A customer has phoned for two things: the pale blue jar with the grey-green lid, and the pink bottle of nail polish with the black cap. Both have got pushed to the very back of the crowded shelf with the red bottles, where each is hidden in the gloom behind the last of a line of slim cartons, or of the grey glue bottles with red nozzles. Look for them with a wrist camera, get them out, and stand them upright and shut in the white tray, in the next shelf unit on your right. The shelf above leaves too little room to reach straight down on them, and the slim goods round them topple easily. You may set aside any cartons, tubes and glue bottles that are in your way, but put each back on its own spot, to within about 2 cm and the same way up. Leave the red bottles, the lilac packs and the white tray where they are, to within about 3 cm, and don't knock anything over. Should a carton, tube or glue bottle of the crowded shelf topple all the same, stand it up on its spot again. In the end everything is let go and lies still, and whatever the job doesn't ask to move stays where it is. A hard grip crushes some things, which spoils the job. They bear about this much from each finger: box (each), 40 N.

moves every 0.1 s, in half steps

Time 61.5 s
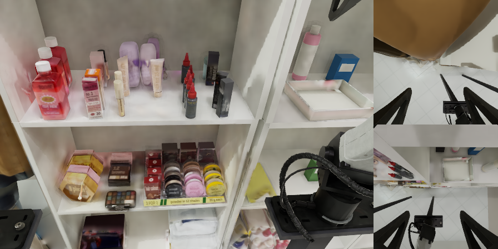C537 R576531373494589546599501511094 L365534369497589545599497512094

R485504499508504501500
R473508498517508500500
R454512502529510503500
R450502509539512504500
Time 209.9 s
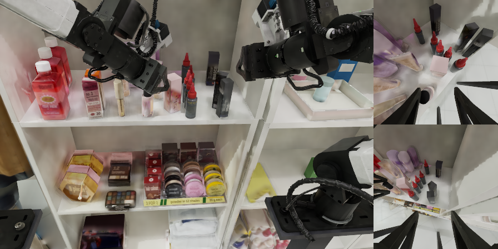C537 R537564387473557578595502532061 L484583395547568556575503434061

L518482505504512491500
L516482504504512491500
L516482504504512491500
L513482505503510493500
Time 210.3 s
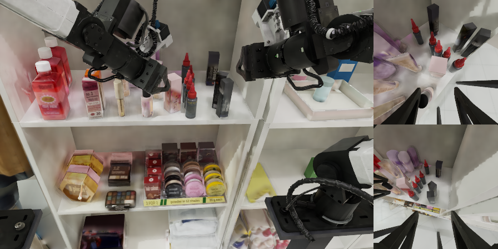C537 R537564387473557578595502532061 L485583395549568555574501432061

L513480505503508493500
L511482504504504495500
L507486503
L503494503
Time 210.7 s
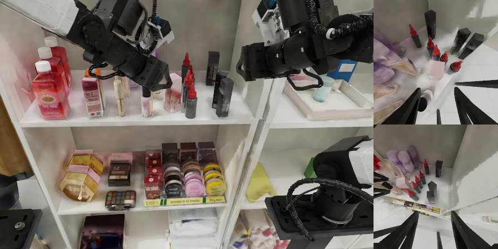C537 R537564387473557578595502532061 L486581396552566554572500430061

L502496501
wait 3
L507488509507508494500
L517478517512516490500
L513498516505526493500
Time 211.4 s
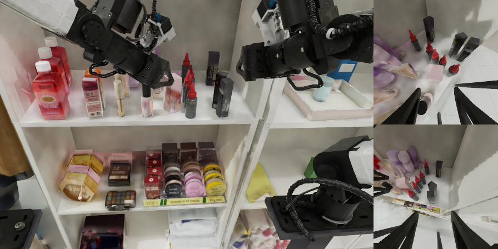C537 R537564387473557578595502532061 L488579397556563554569500428061

L506524511495530502500
L505534510491526507500
L507534509489522511500
L513530505489518511500
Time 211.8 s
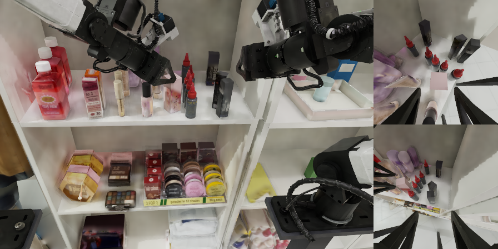C537 R537564387473557578595502532061 L490581402561562548561502421061

L515530506488512510500
L516534504490508509500
L519538501492504505500
L514542497492502505500
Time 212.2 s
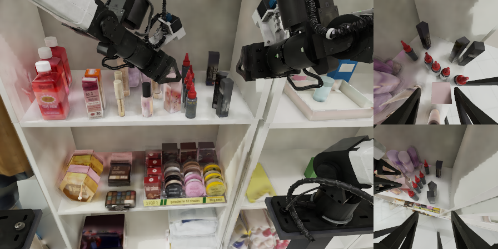C537 R537564387473557578595502532061 L493583406562564546559502419061

L510540497492502505500
L507532498492500503500
L507526498495500502500
L504520495495500502495
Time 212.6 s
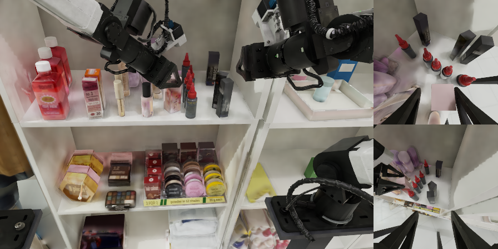C537 R537564387473557578595502532061 L493586406561566545559501419060

L505516493495500502495
L505512493497500501491
L505512493497500501491
L503512493495500502491
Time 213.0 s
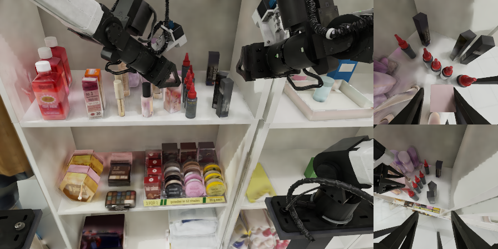C537 R537564387473557578595502532061 L493586406561566545558501419049

L503514493495500502491
L500514494495500502491
L500512496495500502491
L497508497497500501491
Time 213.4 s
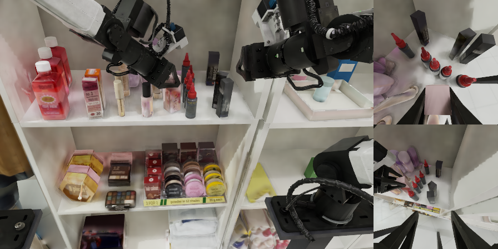C537 R537564387473557578595502532061 L494587406561566544558501419036

L497504497497500501491
L497504497497500501491
L497504497497500501491
L497504497497500501491
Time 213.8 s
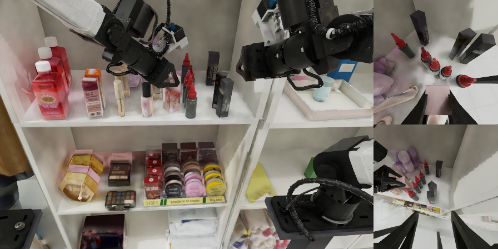C537 R537564387473557578595502532061 L494587406561566544558501419029

L497504497497500501495
L497504497497500501495
L500472494501500498495
L501440492504498495506
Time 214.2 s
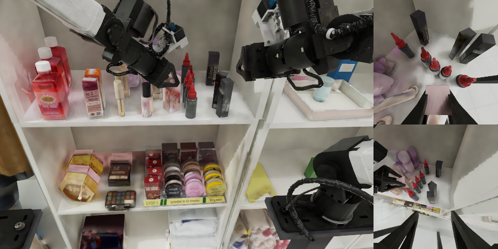C537 R537564387473557578595502532061 L494587406561567544558501419029

L495438490507496492500
L490438488509494488500
L486438491515494484500
L484454492514494486500
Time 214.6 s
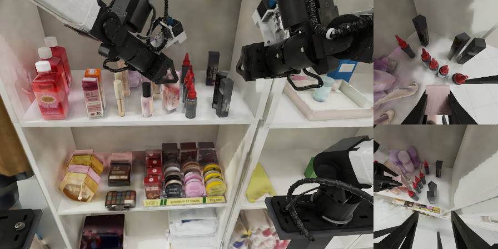C537 R537564387473557578595502532061 L493584404561566544559499419029

L488466493512496490500
L494468498512496490500
L496466499513498488500
L497460501515498489500
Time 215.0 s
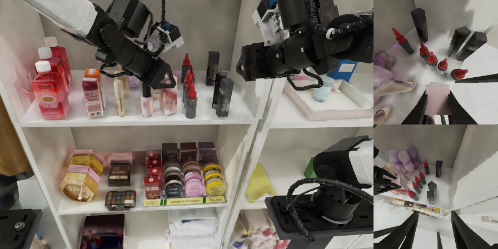C537 R537564387473557578595502532061 L492587402561567544560498420029

L499456504515498489500
L500450504515498489500
L500450506515498489500
L500452504515498489500
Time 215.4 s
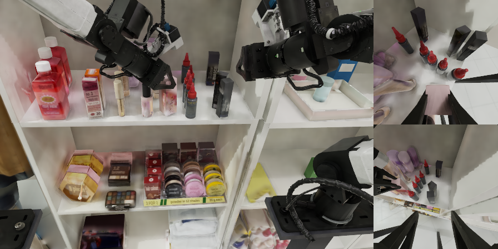C537 R537564387473557578595502532061 L492587402561566544560498420029

L500452504515498489500
L502458505512498490500
L503470508509498493500
L502488505
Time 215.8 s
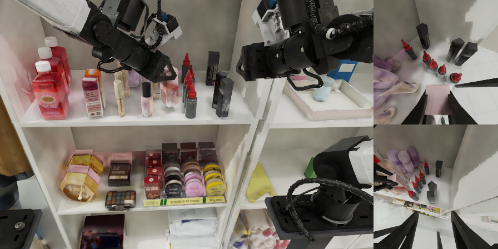C537 R537564387473557578595502532061 L492580402564560548560500420029

hold
L498506499
L496506499
L498506499
L498504499
hold
L498504499
L498504499
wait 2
L495488502506494496500
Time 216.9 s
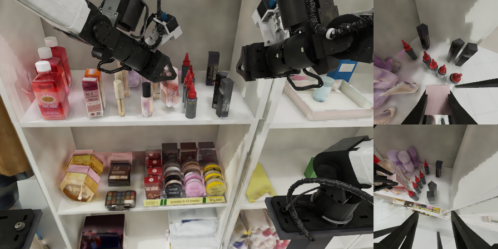C537 R537564387473557578595502532061 L492580403564560548560500420029

L490472503513488488500
L492446499521482478500
L497414503532480467500
L496396505538476463500
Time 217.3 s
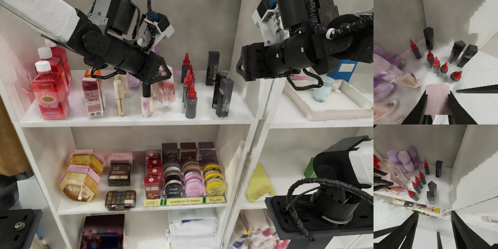C537 R537564387473557578595502532061 L489577401563552557567500426029

L495392502541476460500
L484400498538474461500
L475406497538474463500
L465412495539472466500
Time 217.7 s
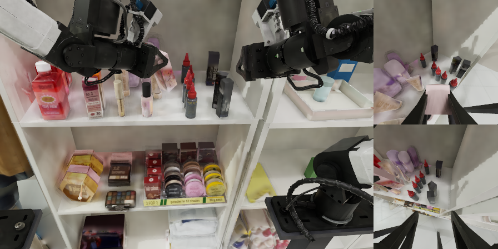C537 R537564387473557578595502532061 L486568398562533571575501434029

L457412494541472466500
L439420498539468470500
L423424505536464473500
L434434511530470477500
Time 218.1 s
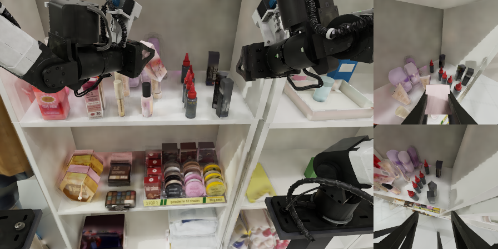C537 R537564387473557578595502532061 L478562396555516582583501444029

L429440507529470481500
L416450506529466485500
L428460504523472490500
L424464509521470491500
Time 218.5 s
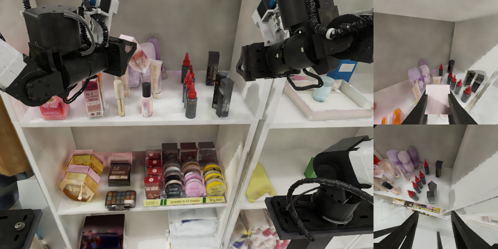C537 R537564387473557578595502532061 L468559396544506590590501456029

L417466511520470493500
L422472509519472496500
L420484514513470499500
L417490520509470499500
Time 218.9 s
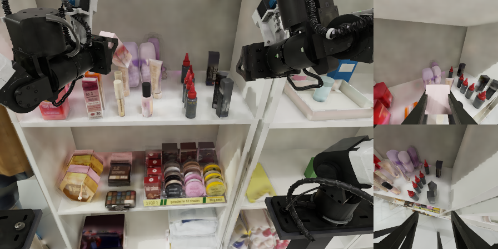C537 R537564387473557578595502532061 L458558397533501594594501467029

L426494519506472500500
L436510533497474503500
L448522546490476503500
L457530550486478503500
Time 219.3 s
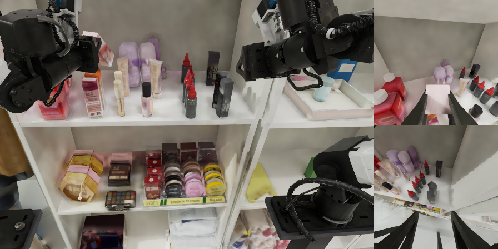C537 R537564387473557578595502532061 L447559400521502598598501479029

L465546564474478505500
L469556570467478507500
L475548559470482506500
L484556564464488505500
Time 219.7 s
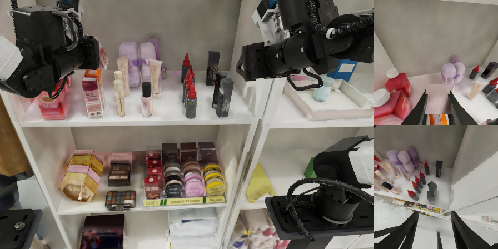C537 R537564387473557578595502532061 L443565409511514598599501489029

L494562571457492505500
L497552563464494503500
L498560561461498502500
L495572562456500502500
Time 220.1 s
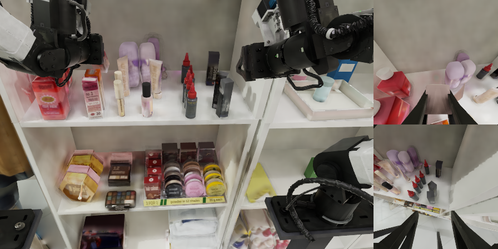C537 R537564387473557578595502532061 L442570418506529596600501493029

L498564555463502503500
L495566552459504501500
L492572544456504502500
L493562540461504500500
